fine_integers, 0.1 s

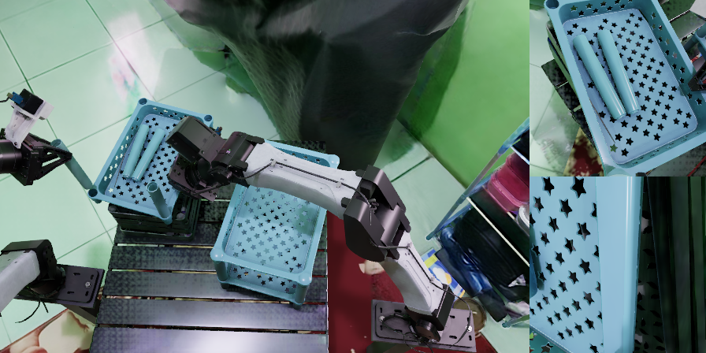R 198 136 139, 10 57 -81, -15 -80 -58, 12. L 177 331 267, 52 -51 -68, -53 -82 20, 20. Camera -216 -87 984, 48 5 -88, 11 -99 0
19844,13626,13855,-25127,2314,-611,1228,17670,33137,26722,24868,-6207,9640,2039

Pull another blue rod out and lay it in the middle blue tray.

19846,13634,13859,-25124,2313,-612,0,19527,32293,26942,25833,-5712,8053,1674
